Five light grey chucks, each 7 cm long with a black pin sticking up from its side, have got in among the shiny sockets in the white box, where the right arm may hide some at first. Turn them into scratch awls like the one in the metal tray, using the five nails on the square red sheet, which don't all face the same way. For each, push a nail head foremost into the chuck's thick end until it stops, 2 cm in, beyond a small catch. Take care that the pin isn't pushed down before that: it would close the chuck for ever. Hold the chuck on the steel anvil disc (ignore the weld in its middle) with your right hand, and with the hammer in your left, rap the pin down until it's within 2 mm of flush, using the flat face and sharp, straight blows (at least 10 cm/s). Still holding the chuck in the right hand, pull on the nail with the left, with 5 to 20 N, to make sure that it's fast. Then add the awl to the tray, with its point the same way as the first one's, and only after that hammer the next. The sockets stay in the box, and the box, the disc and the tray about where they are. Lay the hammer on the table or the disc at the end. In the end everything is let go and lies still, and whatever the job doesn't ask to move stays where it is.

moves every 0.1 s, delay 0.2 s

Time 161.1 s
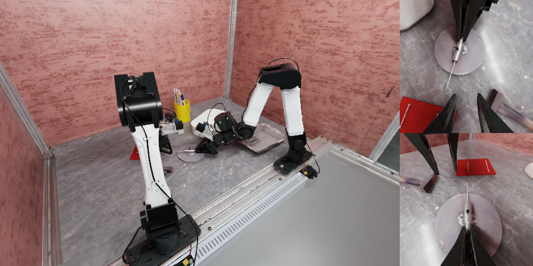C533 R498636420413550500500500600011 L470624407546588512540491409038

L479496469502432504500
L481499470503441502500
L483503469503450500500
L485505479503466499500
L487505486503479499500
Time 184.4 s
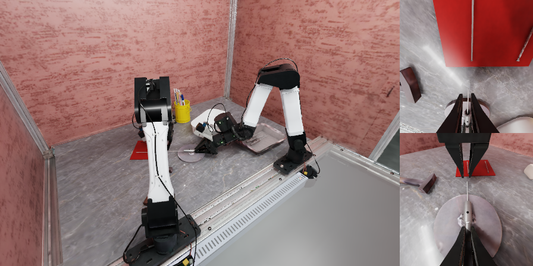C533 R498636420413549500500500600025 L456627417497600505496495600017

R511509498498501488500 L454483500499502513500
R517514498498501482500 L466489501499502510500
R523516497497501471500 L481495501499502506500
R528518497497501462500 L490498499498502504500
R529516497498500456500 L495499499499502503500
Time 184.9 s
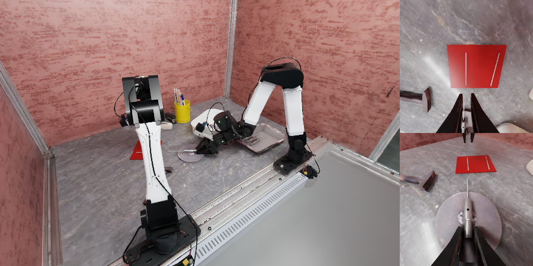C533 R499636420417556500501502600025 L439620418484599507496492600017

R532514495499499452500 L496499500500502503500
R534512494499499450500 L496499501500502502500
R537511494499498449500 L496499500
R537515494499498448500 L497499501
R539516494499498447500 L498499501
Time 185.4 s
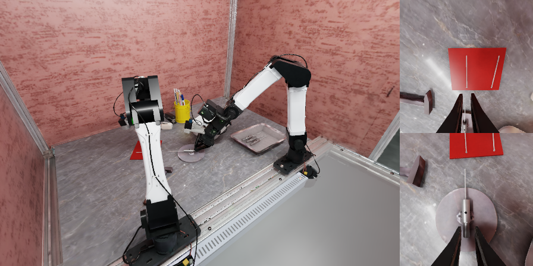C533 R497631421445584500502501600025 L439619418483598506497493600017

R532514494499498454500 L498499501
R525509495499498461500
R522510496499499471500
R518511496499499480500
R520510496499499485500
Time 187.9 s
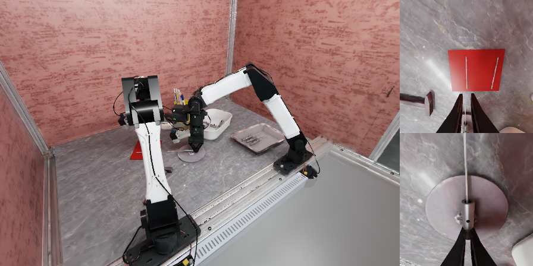C533 R498635420494600499501501600011 L438619418482598507498493600017

hold
R503497499500500499490
R505494499499500498490
R510483499499503497490
R514472500499505497490
R518458502500511499490
R521444504501517501490
R523440507502526505490
R525443509502533507490
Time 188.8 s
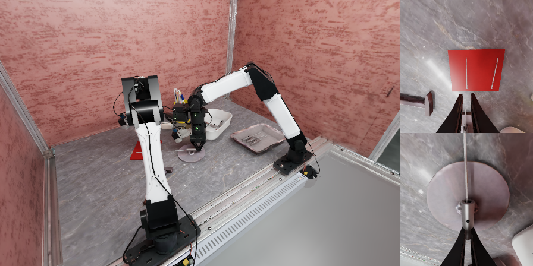C533 R503629419500600499506501600011 L438619418482598507498493600017

R535462512501544505490
R546482514500552502490
R552494513499557500490
R551495512500559501490
R546492512502560503490
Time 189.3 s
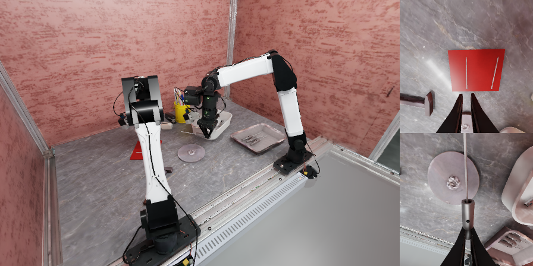C533 R516617421497600501551500586011 L438619418482598507498493600017

R545491513502561504490
R546493513503561503490
R548495513503561502490
R548496513503561502490
R549496513503561501490
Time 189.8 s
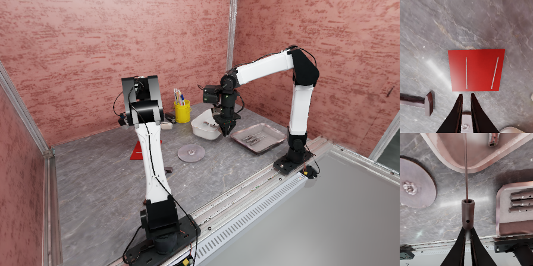C533 R534616424500600503595499532011 L438619418482598507498493600017

R550496512503561501490
R551497511503561500490
R552498510503560500490
R552499510503560499490
R545505510503552500490
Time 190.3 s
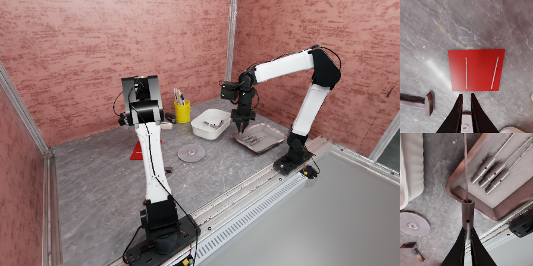C533 R551614428502600504592500461011 L438619418482598507498493600017

R537511510503545501490
R524521507503530501490
R513528507504519502490
R507532506504510502490
R506533506504507502490
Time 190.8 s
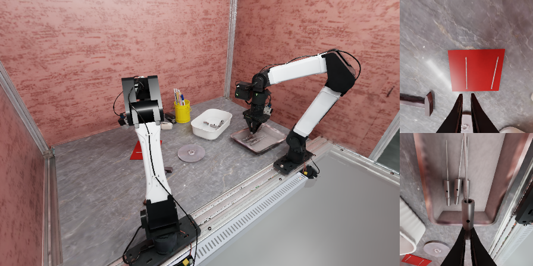C533 R563619431504600503563500423011 L438619418482598507498493600017

R507528504502505500490
R509522501501504498490
R508513502501503499490
R507507502502503499490
R507505502502503499490
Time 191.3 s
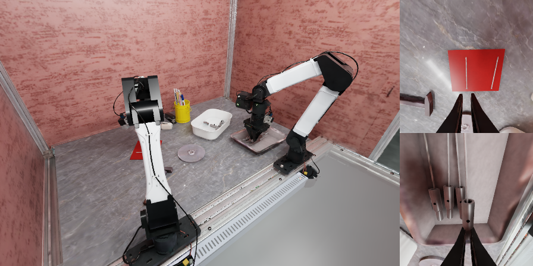C533 R564629431504600503561500420011 L438619418482598507498493600017

R507504501501502499490
R507504500501502499490
R508504500501503498490
R507503500
R504500501
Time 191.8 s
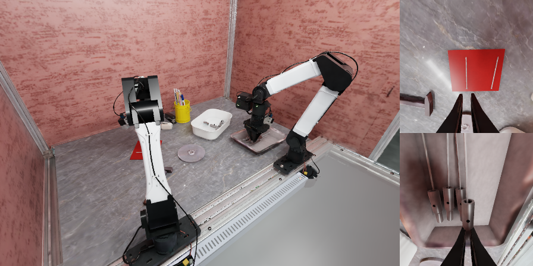C533 R565630431505600503560500420011 L438619418482598507498493600017

R502499502
hold
hold
hold
hold
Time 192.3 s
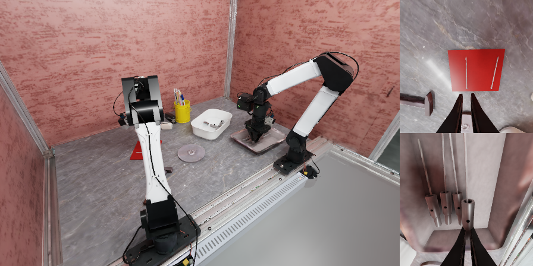C533 R566630432506600504558500419011 L438619418482598507498493600017

hold
R498502500500499501490 L501504502501500498500
R497505501501499502490 L502507503502500496500
R497510500 L501515504502500492500
R498513500 L501523503501500490500
R498513500 L500531500499500488500
R498513500 L500538498498501488500
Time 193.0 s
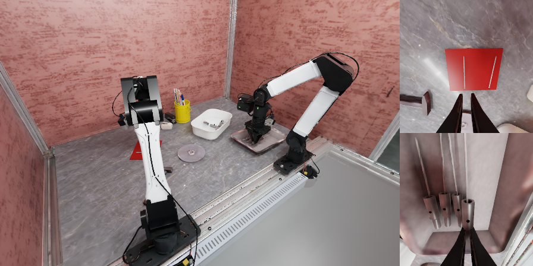C533 R566632431505600505558501419011 L438620419487599510497489599017

R499511499499499500490 L501540496496502489500
R500509498498499499490 L501537495496502492500
R499506498 L502531497497502495500
R499504498 L503527496497502497500
R499503498 L503526496497502498500
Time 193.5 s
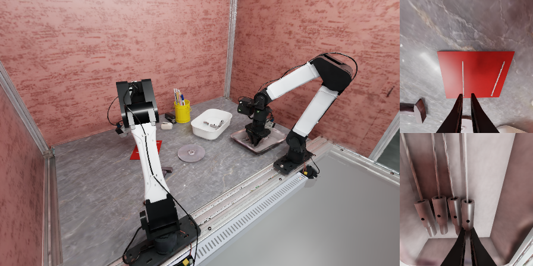C533 R567636431504600505558502419011 L436629419497599510495490599017

R499503498 L503526495497501498500
R500502498498500499514 L503525493496501498500
R501501497498500499510 L503523493495501498500
R501499497498500499508 L503520493496501498500
R502497496498500499500 L503518493496501498500
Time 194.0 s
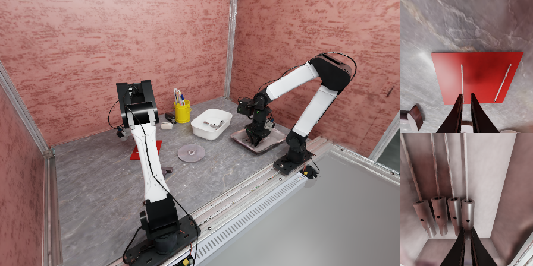C533 R567636431505600505558501419022 L436632419498599510495490599017

R504491495497500497500 L503515493496501498500
R506486493497500497500 L503514494496501499500
R499472499497500497500 L503514494496501499500
R493461505 L503514493496501499500
R479452518499499500500 L502513494496501499500
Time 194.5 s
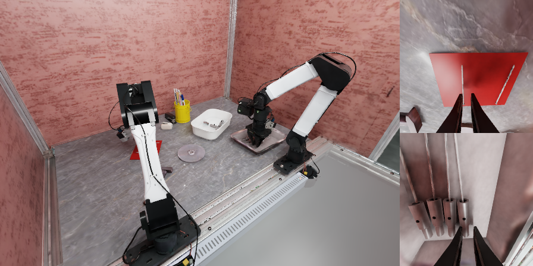C533 R568634430508600503558498419021 L436634419498599510495490599017

R473450526499498500500 L502510495497501499500
R469460530500489500500 L501505498
R467470531501480500500
R469483529501466501500
R469491530502455501500
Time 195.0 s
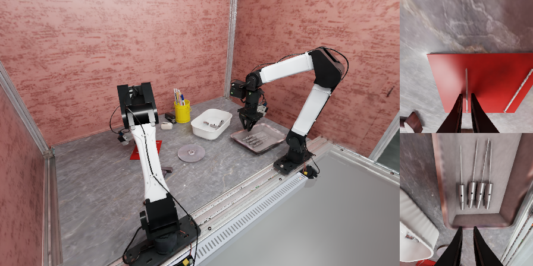C533 R554617442503600507562503422021 L437637418499600506496494600017

R470496530503447502504
R468497530504443503500
R465496531504441504505
R463495533505440504500
R461495533506440504500
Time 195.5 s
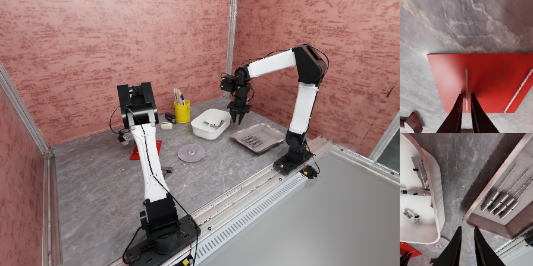C533 R545616453499600509594504467025 L437637418499600506496494600017

R461496532507439504500
R461496532508439503500
R460496531508439503500
R460496532509440503506
R460496532509440504506
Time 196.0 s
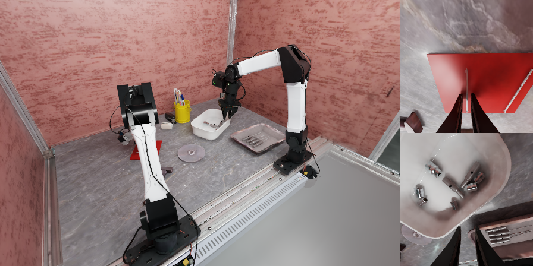C533 R534616464491599512593504535026 L437637418499600506496494600017

R462501531508449504500
R463506529506458503500
R470509522504471503500
R476509516502482503500
R484504509501489504500
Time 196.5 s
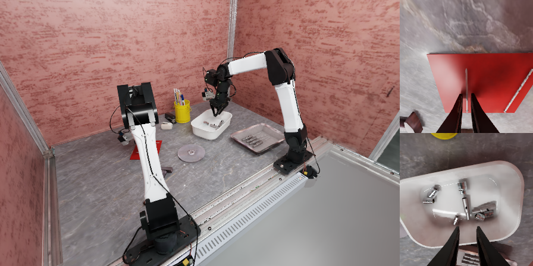C533 R523618476485598513561499579031 L437637418499600506496494600017

R486498507500493505500
R488496505500496505500
R488496504500497505500
R489498502499497504500
R489498502499497504500
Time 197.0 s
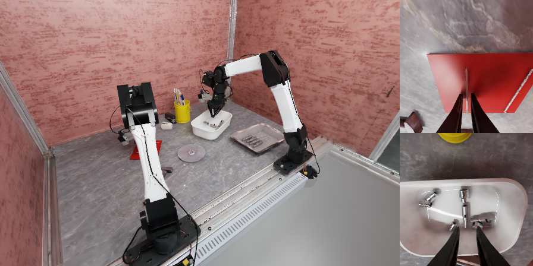C533 R522620478484598513555498583031 L437637418499600506496494600017

R491498502500498504500
R494499501500499503500
R497499500
hold
hold
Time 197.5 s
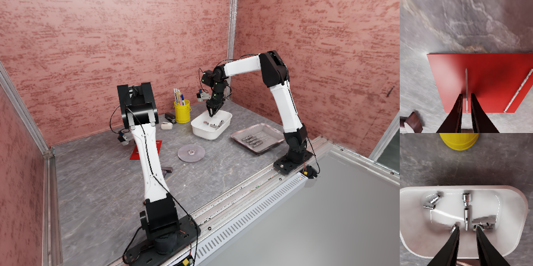C533 R519619478481597512553500585031 L437637418499600506496494600017

hold
hold
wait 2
R498510502501500501500 L500504499499500500500
R495520505502499502500 L501509497498500499500
R498530501501499501500 L501507498
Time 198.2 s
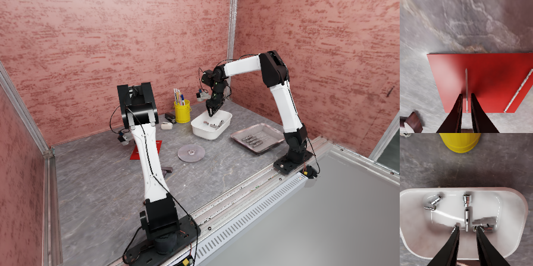C533 R519620479480597512553500585031 L437637418499600506496494600017

R501535497499499499500 L501506498
R501528497 L501504499499500500483
R499518498 L500502499500500500483
R498508500 L500502499500500500495
R498504499 L500501500
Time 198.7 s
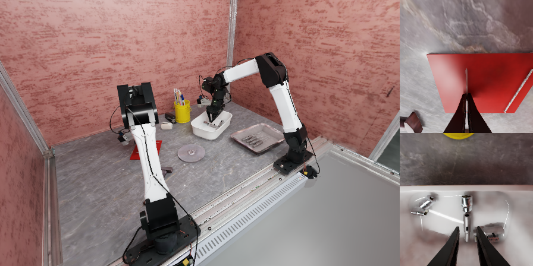C533 R520629478480597512553500585031 L437637418499600506496494600001

R499505498 L500500499
R500505498 L501499499
R499508499 L501495496499500499500
R498512500500500500500 L502490495498500499500
R498518500 L502480494
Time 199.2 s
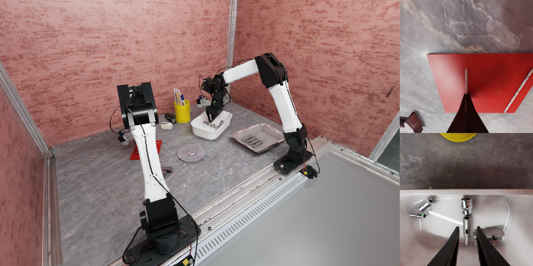C533 R519629479479597513553500585031 L437637418499600506496494600001

R499520500 L502469494
R500518499500500500500 L502463500500496500500
R501516499499500499500 L503461503502492501500
R500509499 L504468503503489501500
R499505500 L504477501503487501500
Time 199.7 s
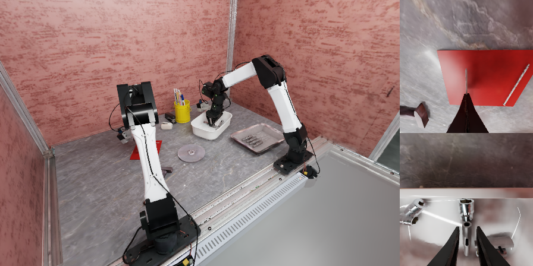C533 R520636478480597512553500585031 L437631417500600504494496600001

R499502499500500500468 L504484501502490501500
R499501499500500500468 L504488502502493501500
R499501499500500500486 L504489501501496500500
R500501499500500500485 L503489501
R500501500500500500485 L502489501
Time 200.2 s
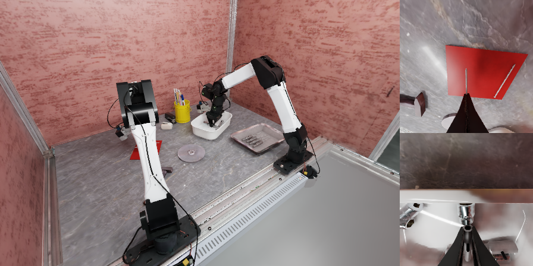C533 R519637478480597512552500585016 L438628417499600505484495599001

L502489501
L502490502
R503496496499500498490 L501491502
R506490493497500497490 L501493502
R508474491497500496490 L500497501
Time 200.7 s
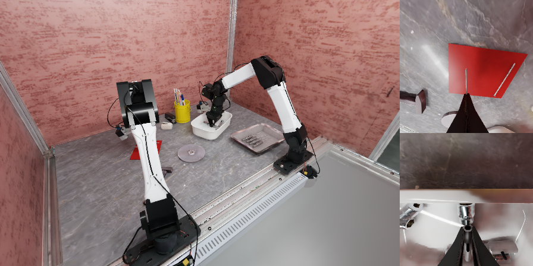C533 R519637478480597512552500585016 L438626417499600505482494598001

R509458489497500496490
R503442491
R497430494502499502490
R486432485504496504490
R479442474505492505490
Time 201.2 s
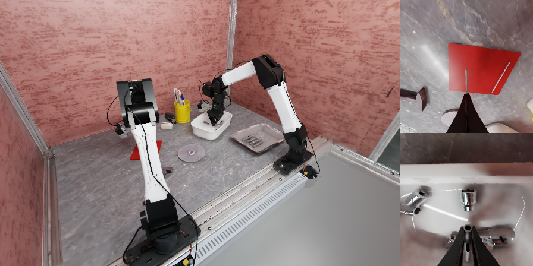C533 R521629476485599507552502585016 L438625417498600506482494598001

R472460457503487503490
R468473448502484502490
R467478444502482502490
R467478444502482503490
R468478444502481503490
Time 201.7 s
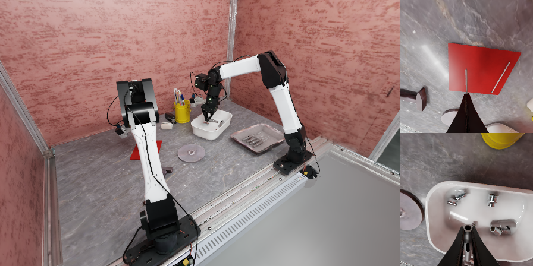C533 R510620460481598506537502593016 L438625417498600506482494598001

R468478445502481503490
R465477446502481504490
R462480448502482505490
R463494453502485505490
R466508458502488504490
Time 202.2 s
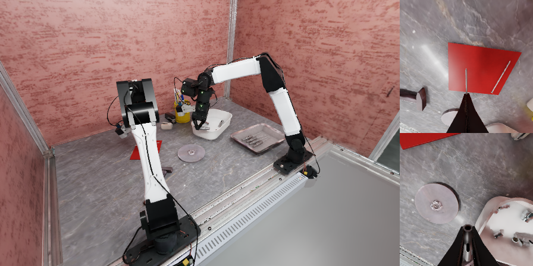C533 R496616437478597502511501599016 L438625417499600506482494598001

R473523466501493502490
R476529473501498503490
R484525481501501502490
R492521486500502500490
R495510494
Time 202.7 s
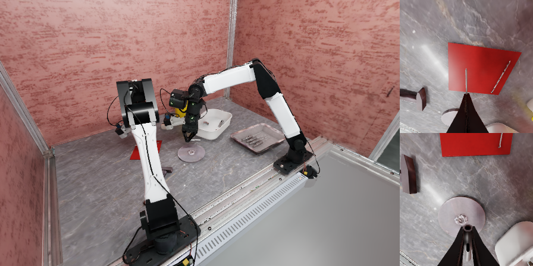C533 R487626422477597499498501600016 L438625417499600506482494598001

R496503499
R498498500
R499498500
R499498500
R499497500
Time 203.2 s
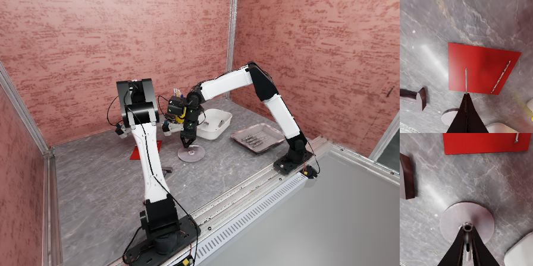C533 R486629420477597498499501600016 L438625417499600506482494598001

R499497500
R499497500
R499497500
R499497501
R499497501
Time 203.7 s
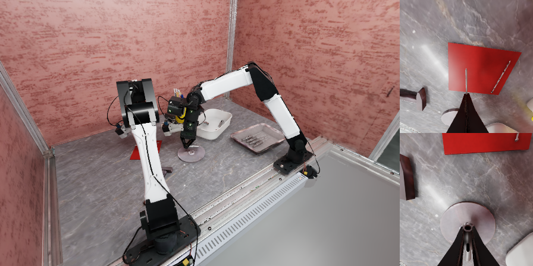C533 R486629420477597498500502600016 L438625417499600506482494598001

R499497501
R499497501
R499497501
R499497500
R499498500
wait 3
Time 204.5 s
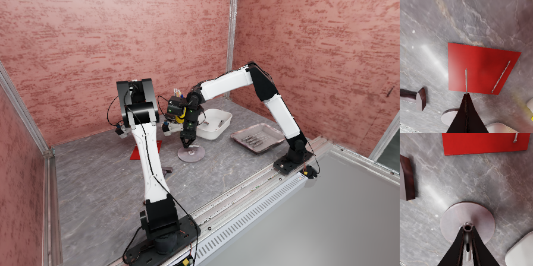C533 R486629420477597499500501600016 L438625417499600506482493598001

R498502501
R497504500501500502490
R497510500
R499517500
R502521499
R505522499500500498490
R504517499
R503515499
R504515499
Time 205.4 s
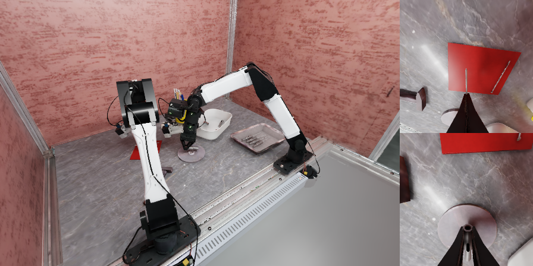C533 R486631420475597500500500600016 L438625417499600506482493598001

R505515499
R505515499
R505514498
R506512498499500497514
R504506499499501498512
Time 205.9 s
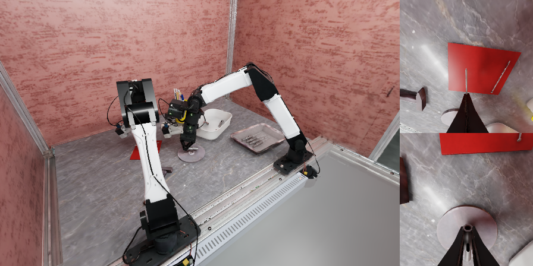C533 R486633420476597500500500600016 L438625417499600506482493598001

R500498500499500500510
R497494500500500501500
R489489501500500507500
R482484502500500514500
R478475502501499527500
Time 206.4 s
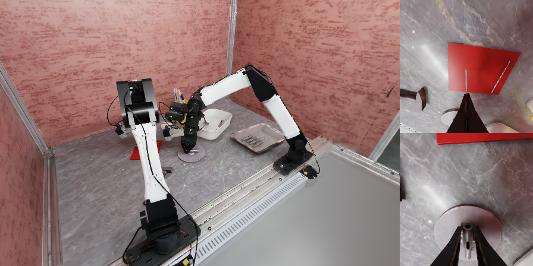C533 R487635420477597500500500600027 L438625417499600506482493598001

R479465502501499537500
R485456502501499547500
R485450503501498554500
R489448503502498558500 L506501501501500501500
R491446505502498559500 L510502502
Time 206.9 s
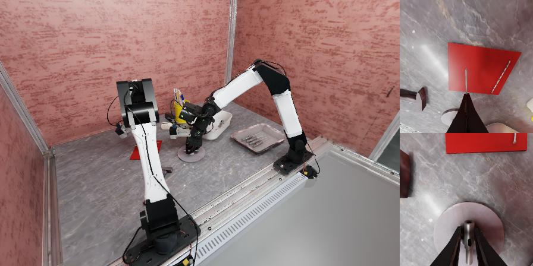C533 R491635418450586501499499600027 L438625417499600506482493598001

R494453505502498553500 L523501500
R497459504501498548500 L533497502504499501500
R494470503501499536500 L540494500504499502500
R495483503500499524500 L542489501506498502500
R492492502499499515500 L536489505507499502500
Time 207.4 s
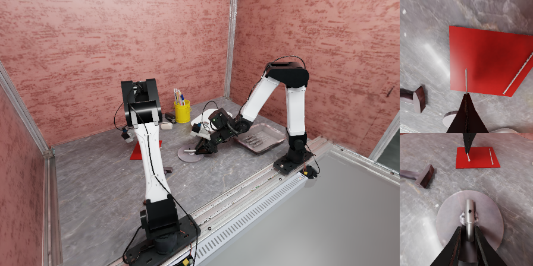C533 R499636419417556501500498600027 L448631414500600502485498599001

R495497502499500508500 L532492506506499502500
R497497502499500505500 L525497508505500501500
R499497501499500503500 L522500508504502501500
R500498501499499502473 L516500507504502501500
R500498501499499502473 L513500505504501501500
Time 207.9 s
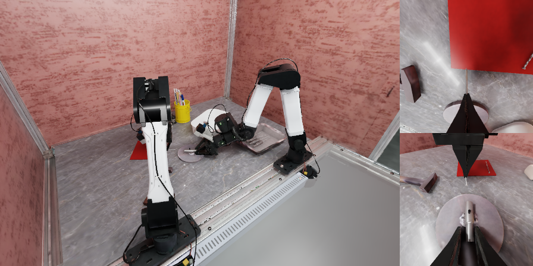C533 R498636419412548501500499600027 L461632415499600504489496599001

R500498501499499502489 L509501504503501501500
R500498501499500502489 L508501504
R501499501499500499489 L506499504
R501500501500500497490 L505499503502500501500
R500500501500500497490 L504497502
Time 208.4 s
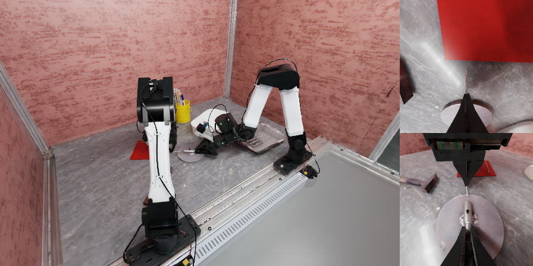C533 R498636419412547500500499600011 L465635415499600506492494600001

L502495503
L501495502
L501495502
L501495502
L501495502
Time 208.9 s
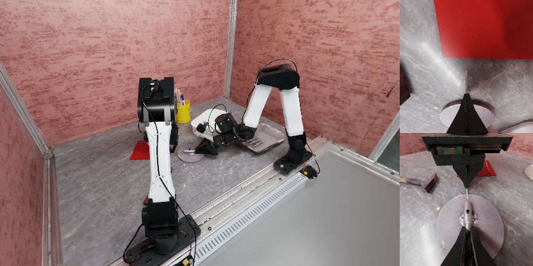C533 R498636419412548500500500600011 L466635415499600506493494600001

L500496502
L499496502
L498496502
L499496501
L499496501
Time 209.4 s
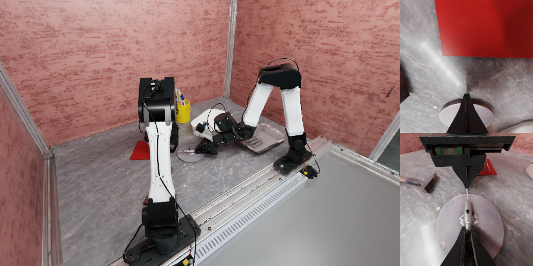C533 R498636419413550500500500600011 L467635415499600506492494599001

L499496501
hold
hold
hold
hold
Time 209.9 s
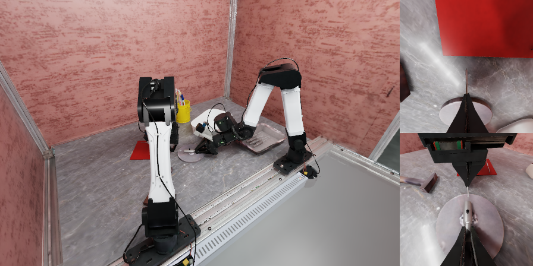C533 R498636419413550500500500600011 L466634416498600507492493599001

L500500499
L500500498
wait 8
L503499500500501499500
L507499501500502499500
L510499501500503499500
L513499501500503499500
L514500501500504500500
L514499501500504499500
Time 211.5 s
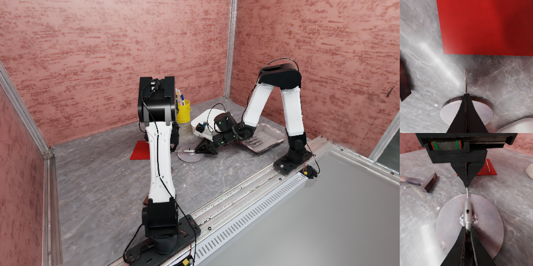C533 R498636419413550500500500600011 L468634415498600507493493600001

L513499500500504499500
L513499500500503499500
L518499500499504497500
L526499500499505494500
L532499499499505491500
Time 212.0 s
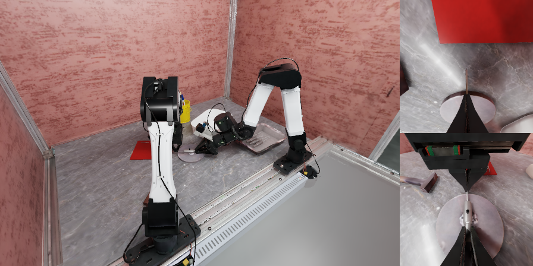C533 R498636419413550500500500600011 L471634416497600507497493600001

L535499499499505489500
L535498499499504487500
L536498498499504486500
L535498498499504486500
L534498498499504486500
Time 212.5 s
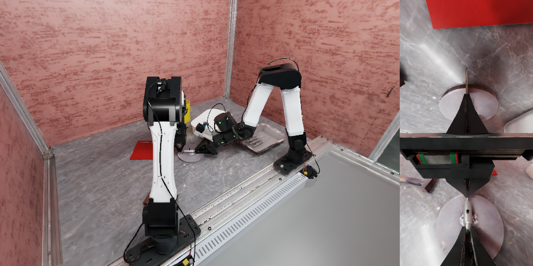C533 R498636419413550500500500600011 L475634416499600507500493600001

L534498498499504486500
L534498498499504486500
L534498498499504486500
L534498498499504486500
L533498498499504486500
L533498498499504486500
L519498499499502492500
L504499500499500498500
L505499500499500497520
L506499500499500497520
L505499500499500497514
hold
L497499500
L497499500
L497499501
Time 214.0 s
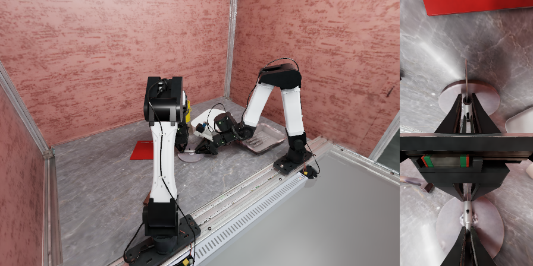C533 R498636419413550500500500600011 L478634416502600507501493600019

L497499501
L496497498499500501500
L495495494497500501500
L490484496498501501511
L485474499501502500511
